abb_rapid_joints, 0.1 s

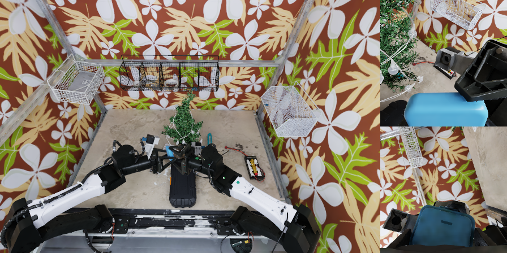R joints 45 58 39 10 -18 102, 214 -5 280, 43 89 -15, -29 -2 -96, 68. L joints -44 60 39 11 21 -26, 215 4 268, 39 -90 -17, -77 -42 47, 56. Camera -141 -85 890, 64 1 -77, 1 -100 0
T_ROB_R: MoveAbsJ [45.3,58.1,39.4,9.8,-18.4,101.8], vmax, fine, tool0;
T_ROB_R: g_MoveTo 68.4;
T_ROB_L: MoveAbsJ [-44.3,59.7,38.6,10.9,21.3,-25.8], vmax, fine, tool0;
T_ROB_L: g_MoveTo 55.9;

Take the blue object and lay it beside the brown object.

T_ROB_R: MoveAbsJ [45.5,57.6,39.3,11.2,-18.2,101.9], vmax, fine, tool0;
T_ROB_R: g_MoveTo 27.5;
T_ROB_L: MoveAbsJ [-44.6,60.2,40.1,13.3,19.5,-26.4], vmax, fine, tool0;
T_ROB_L: g_MoveTo 15.8;
